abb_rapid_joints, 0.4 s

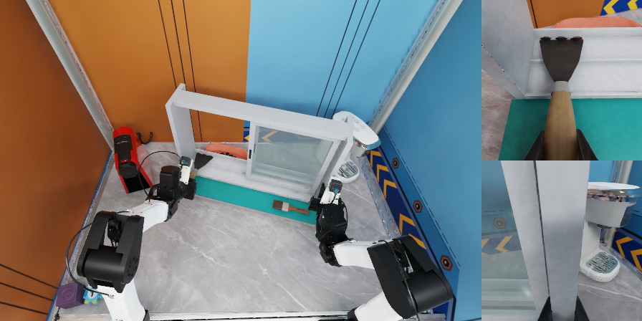R joints 15 94 26 62 31 4, 411 -280 162, 96 -27 -10, -27 -96 0, 17. L joints -10 108 58 15 6 5, 493 206 83, 77 -23 -59, -30 -96 -2, 27. Camera -54 52 901, 62 -4 -78, -3 -100 3
T_ROB_R: MoveAbsJ [15.4,94.0,26.2,61.7,31.4,4.0], vmax, fine, tool0;
T_ROB_R: g_MoveTo 17.0;
T_ROB_L: MoveAbsJ [-9.9,108.1,58.2,14.5,5.6,4.8], vmax, fine, tool0;
T_ROB_L: g_MoveTo 26.7;

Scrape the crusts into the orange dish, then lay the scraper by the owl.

T_ROB_R: MoveAbsJ [15.7,94.4,26.0,63.1,30.8,3.9], vmax, fine, tool0;
T_ROB_R: g_MoveTo 0.0;
T_ROB_L: MoveAbsJ [-14.4,101.8,54.6,17.2,1.0,1.1], vmax, fine, tool0;
T_ROB_L: g_MoveTo 0.0;
